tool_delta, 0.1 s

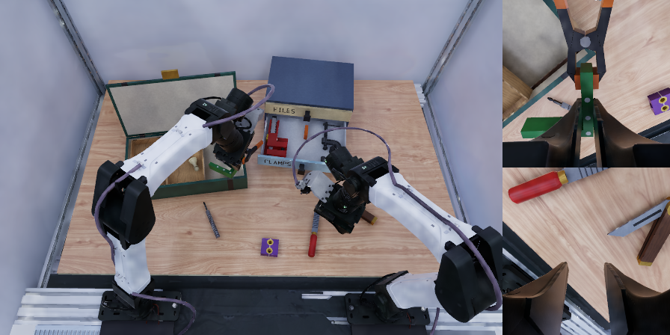R 223 871 363, -15 98 8, 51 1 86, 36. L -51 822 511, 24 93 28, 86 -8 -50, 10. Camera 974, -1 85 52, 100 1 0

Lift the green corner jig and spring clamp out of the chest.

R497507473513513455499 L473533480482496546490
